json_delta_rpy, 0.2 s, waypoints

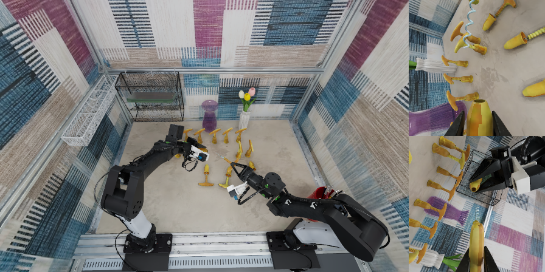R 274 -72 193, 71 71 -2, -28 31 91, 12. L 375 65 173, 29 -77 -57, -61 31 -73, 28. Camera -113 60 883, 63 0 -78, -1 -100 -1

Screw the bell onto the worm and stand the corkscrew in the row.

{"right": {"position": {"x": -0.2, "y": -0.1, "z": -0.2}, "grip": 0.00}, "left": {"position": {"x": -1.8, "y": -28.4, "z": 21.5}, "rotation": {"roll": -1.2, "pitch": -9.4, "yaw": -8.5}, "grip": 0.00}}
